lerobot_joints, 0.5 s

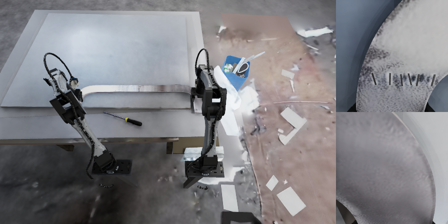R joints 1 134 113 -77 -1 -1, 420 -237 31, -15 0 -99, 5 -100 -1, 59. L joints 36 139 122 -70 2 34, 395 529 32, 6 0 -100, 3 -100 1, 57. Camera -181 -32 989, 47 -1 -88, 2 -100 2
{"right_j1.pos": 1.5, "right_j2.pos": 134.3, "right_j3.pos": 113.0, "right_j4.pos": -77.0, "right_j5.pos": -0.6, "right_j6.pos": -1.3, "right_grip.pos": 63, "left_j1.pos": 35.9, "left_j2.pos": 139.3, "left_j3.pos": 122.1, "left_j4.pos": -70.1, "left_j5.pos": 2.3, "left_j6.pos": 34.2, "left_grip.pos": 61}

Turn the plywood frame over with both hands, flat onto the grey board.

{"right_j1.pos": 1.7, "right_j2.pos": 132.4, "right_j3.pos": 112.7, "right_j4.pos": -76.0, "right_j5.pos": -0.1, "right_j6.pos": -0.4, "right_grip.pos": 21, "left_j1.pos": 36.0, "left_j2.pos": 139.1, "left_j3.pos": 124.2, "left_j4.pos": -71.9, "left_j5.pos": 3.0, "left_j6.pos": 34.5, "left_grip.pos": 17}
